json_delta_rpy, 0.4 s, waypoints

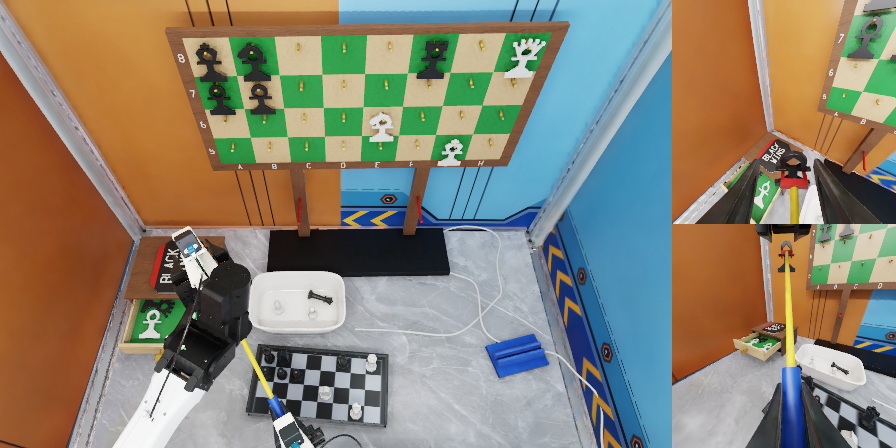R 204 101 227, 86 52 -2, 52 -86 1, 18. L 421 248 430, 82 54 -18, 55 -83 0, 56. Camera 4 -18 1129, 57 1 -82, 1 -100 -1

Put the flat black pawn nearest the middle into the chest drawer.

{"right": {"position": {"x": -0.1, "y": -0.1, "z": 0.0}, "grip": 0.00}, "left": {"position": {"x": 22.6, "y": 4.5, "z": -1.0}, "rotation": {"roll": -0.3, "pitch": 0.0, "yaw": -1.5}, "grip": 0.53}}
